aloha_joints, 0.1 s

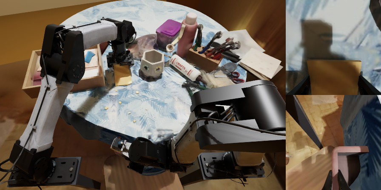R joints 86 115 28 42 11 11, 59 59 -48, 24 67 -70, 94 -33 0, 10. L joints -27 145 126 -62 -6 -36, 474 87 14, 18 3 -98, 15 -99 -1, 80. Camera -84 8 558, 57 -4 -82, -4 -100 2
[-0.471, 2.529, 2.194, -1.087, -0.110, -0.620, 0.84, 1.494, 2.009, 0.486, 0.725, 0.189, 0.185, 0.10]

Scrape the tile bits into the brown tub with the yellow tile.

[-0.470, 2.541, 2.210, -1.095, -0.097, -0.621, 0.41, 1.494, 2.009, 0.486, 0.725, 0.189, 0.185, 0.00]
